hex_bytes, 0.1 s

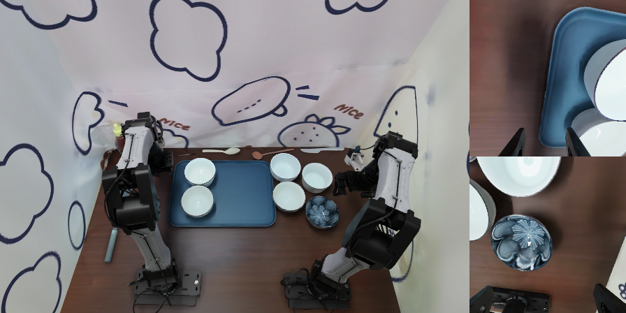R 380 759 392, -14 99 4, 99 14 1, 94. L -224 814 493, 11 99 4, 98 -12 14, 39. Camera 925, 2 82 57, 100 -2 0

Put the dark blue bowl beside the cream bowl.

7FE80C80D8087FB80F01F7F77FE811800800800291
